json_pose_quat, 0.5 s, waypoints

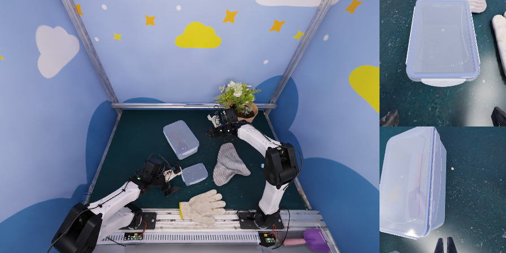R 423 -68 143, 33 59 -73, 48 -78 -41, 0. L 181 112 56, 26 -69 -67, -93 -36 0, 92. Camera -124 52 876, 64 -1 -77, 0 -100 1
{"right": {"position": [0.423, -0.068, 0.143], "rotation": [0.275, -0.911, -0.190, -0.240], "gripper": 0.000}, "left": {"position": [0.181, 0.112, 0.056], "rotation": [0.229, 0.753, -0.519, 0.332], "gripper": 0.092}}

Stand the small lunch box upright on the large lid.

{"left": {"position": [0.191, 0.092, 0.024], "rotation": [0.228, 0.757, -0.516, 0.329], "gripper": 0.093}}
